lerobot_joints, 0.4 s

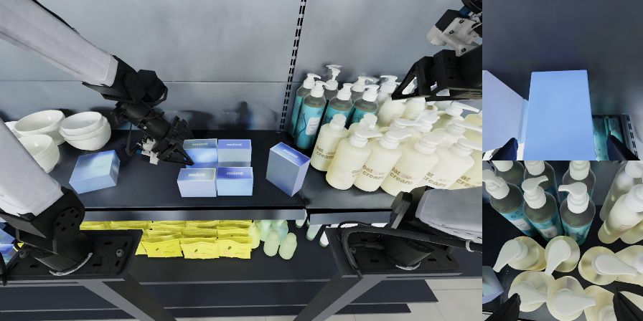R joints -34 51 60 -67 -26 -28, 213 -361 244, 66 10 -75, 7 -100 -7, 76. L joints -16 93 47 -32 39 -110, 253 125 62, 0 -66 -75, 100 0 1, 71. Camera -165 3 404, 75 -2 -66, -2 -100 1
{"right_j1.pos": -34.0, "right_j2.pos": 50.8, "right_j3.pos": 60.4, "right_j4.pos": -66.7, "right_j5.pos": -26.5, "right_j6.pos": -28.1, "right_grip.pos": 83, "left_j1.pos": -16.1, "left_j2.pos": 92.7, "left_j3.pos": 47.4, "left_j4.pos": -31.6, "left_j5.pos": 39.5, "left_j6.pos": -110.4, "left_grip.pos": 78}

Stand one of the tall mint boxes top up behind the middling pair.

{"right_j1.pos": -34.0, "right_j2.pos": 50.8, "right_j3.pos": 60.4, "right_j4.pos": -66.7, "right_j5.pos": -26.5, "right_j6.pos": -28.1, "right_grip.pos": 82, "left_j1.pos": -8.8, "left_j2.pos": 87.3, "left_j3.pos": 53.6, "left_j4.pos": -46.1, "left_j5.pos": 40.1, "left_j6.pos": -101.8, "left_grip.pos": 79}
